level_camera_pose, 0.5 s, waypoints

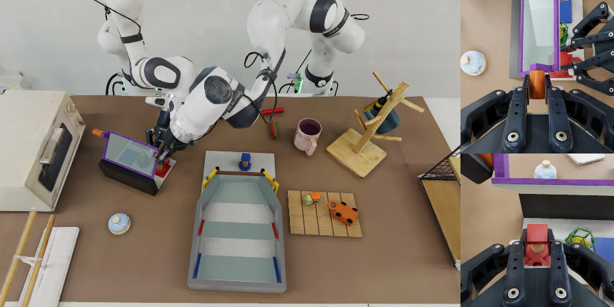R -234 822 555, -28 59 -76, -94 1 35, 29. L -199 736 505, -52 85 5, 38 17 91, 20. Camera 886, 1 82 58, 100 -1 0
R442705389472559424406501535029 L450684376448585505538517591020

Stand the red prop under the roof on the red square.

R442706389472559424406500535050 L450684376448585505538517591000
